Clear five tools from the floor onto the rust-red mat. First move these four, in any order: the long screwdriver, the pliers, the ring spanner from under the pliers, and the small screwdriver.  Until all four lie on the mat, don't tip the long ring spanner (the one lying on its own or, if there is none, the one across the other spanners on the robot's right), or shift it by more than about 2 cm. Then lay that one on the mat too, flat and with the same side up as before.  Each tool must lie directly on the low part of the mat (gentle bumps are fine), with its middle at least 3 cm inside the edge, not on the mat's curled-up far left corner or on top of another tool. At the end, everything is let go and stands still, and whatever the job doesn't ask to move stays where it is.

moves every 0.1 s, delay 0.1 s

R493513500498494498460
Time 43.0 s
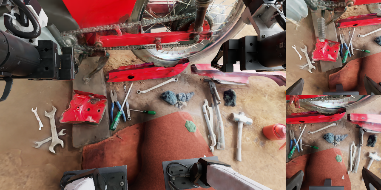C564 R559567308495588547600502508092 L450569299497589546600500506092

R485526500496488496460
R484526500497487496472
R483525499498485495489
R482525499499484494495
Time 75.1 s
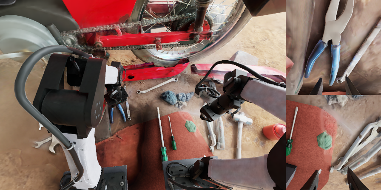C564 R577642295500600499587501550044 L476664315502600496584500554033

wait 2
L501511501
L502523501499499500500
L502528499
L501525497
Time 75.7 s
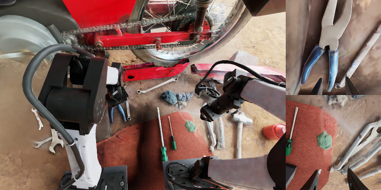C564 R577642295500600499587501550044 L476670316502600496584500554033

L502517500
L502513501
L502510501
L502508500
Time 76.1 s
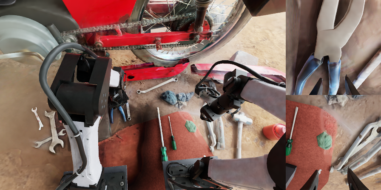C564 R577642295500600499587501550044 L476675317502600496584501554033

L502505499
L502502499
L502501499500499500491
L502501499500499500491
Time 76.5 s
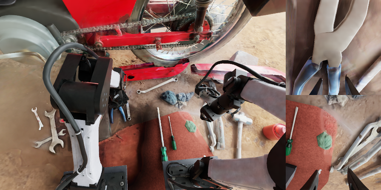C564 R577642295500600499587501550044 L476676317502600496584501554031

L502501499500499500482
L502501498499499500484
L502501498499499500487
L502501498499500500492
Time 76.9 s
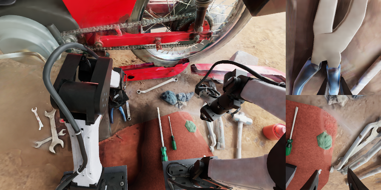C564 R577642295500600499587501550044 L476676317502600496584501554017

L501501498499500500492
L501493502499500500492
L502485506
L510465505
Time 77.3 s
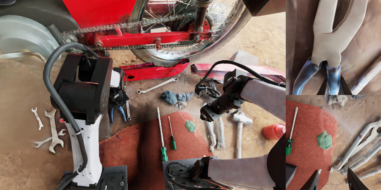C564 R577642295500600499587501550044 L476676317502600495584501555017

L518446503
L518451506505501500490
L514461516510501499490
L506475516508500499490
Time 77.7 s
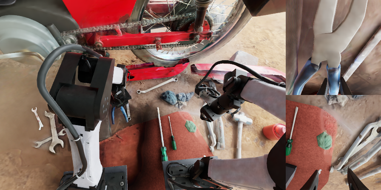C564 R577642295500600499587501550044 L480667314501600490584505554017

L502483509505500499490
L502483509505500499490
L502483509505500499490
L502484509505500499490
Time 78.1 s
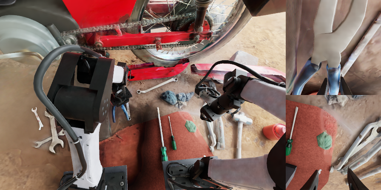C564 R577642295500600499587501550044 L480666316501600492584503555017

L502488506503500500490
L501494503
hold
hold
